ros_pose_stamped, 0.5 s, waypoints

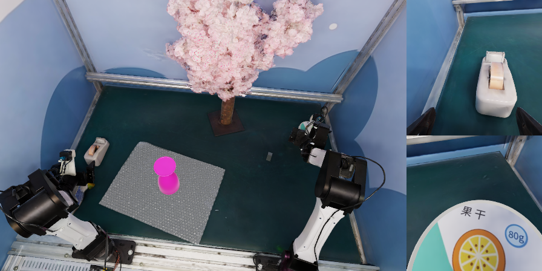R 536 -427 45, 79 -18 -58, -22 -97 0, 94. L 286 485 53, 92 10 -38, 8 -99 -7, 95. Camera -93 -13 896, 56 3 -83, 10 -99 3
right_pose: {position: {x: 0.5356, y: -0.4273, z: 0.0451}, orientation: {x: 0.884, y: -0.099, z: 0.454, w: 0.053}}
right_gripper: {position: 0.0944}
left_pose: {position: {x: 0.2856, y: 0.4854, z: 0.0535}, orientation: {x: -0.830, y: -0.013, z: -0.555, w: 0.051}}
left_gripper: {position: 0.0949}

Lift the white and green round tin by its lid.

right_pose: {position: {x: 0.5413, y: -0.4293, z: 0.0470}, orientation: {x: 0.879, y: -0.100, z: 0.462, w: 0.052}}
right_gripper: {position: 0.0829}
left_pose: {position: {x: 0.2458, y: 0.4618, z: 0.1010}, orientation: {x: -0.832, y: -0.001, z: -0.555, w: -0.003}}
left_gripper: {position: 0.0952}
